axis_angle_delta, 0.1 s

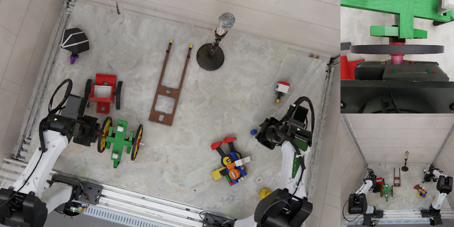R 393 -332 56, 10 25 -96, 96 -29 2, 40. L 234 265 89, 2 -26 -97, -100 -1 -2, 20. Camera 236 -15 1139, 13 3 -99, 24 -97 0

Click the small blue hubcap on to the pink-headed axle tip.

right position: -0.4 0.1 -0.1; rotation: 0.41 0.91 0.00 1.2; gripper: 4.0
left position: 0.0 0.0 0.0; gripper: 0.6
